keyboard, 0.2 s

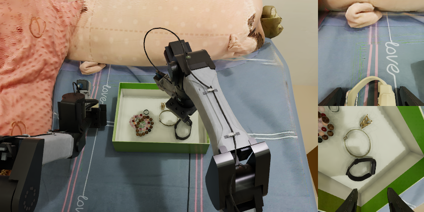R 81 699 405, 9 99 13, 70 -15 70, 47. L -226 780 468, -1 60 80, 100 4 -2, 84. Camera 794, 0 86 52, 100 0 0

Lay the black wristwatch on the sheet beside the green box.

R> d2 f23 w3 x1 L> r2
